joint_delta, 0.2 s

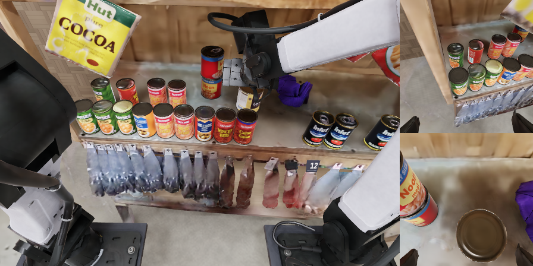R joints 26 94 53 -3 24 20, 415 -106 127, 77 -7 -63, -9 -100 1, 91. L joints 70 68 54 -72 62 85, 203 355 222, 84 -26 -48, -29 -96 1, 86. Camera -129 12 494, 67 1 -74, 2 -100 0

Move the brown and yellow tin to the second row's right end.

R488518512476488511501 L500500500500500500501
